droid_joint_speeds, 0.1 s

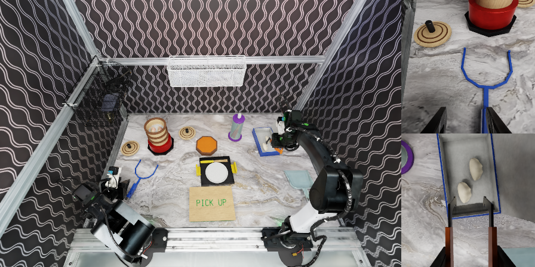R joints -2 95 80 -51 0 -1, 390 -322 146, 40 -1 -92, -4 -100 -1, 45. L joints 58 66 25 -20 51 55, 229 424 82, 82 -16 -56, -20 -98 -1, 42. Camera -124 53 879, 62 1 -78, 0 -100 -1

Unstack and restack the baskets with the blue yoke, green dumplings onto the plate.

[0.00, 0.00, 0.00, 0.00, 0.00, 0.00, 0.52, 0.12, 0.11, -0.04, -0.11, 0.08, 0.30, 0.54]
